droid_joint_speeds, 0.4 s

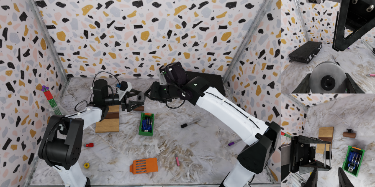R joints 42 99 102 -46 -6 42, 355 19 293, 49 54 -68, 18 -83 -53, 34. L joints -12 100 57 34 70 12, 373 62 240, 14 -99 -4, -99 -14 -8, 59. Camera -136 88 848, 66 -4 -75, -2 -100 3

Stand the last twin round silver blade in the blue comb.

[0.03, 0.10, 0.02, 0.05, 0.04, 0.00, 0.64, 0.00, 0.00, 0.00, 0.00, 0.00, 0.00, 0.81]
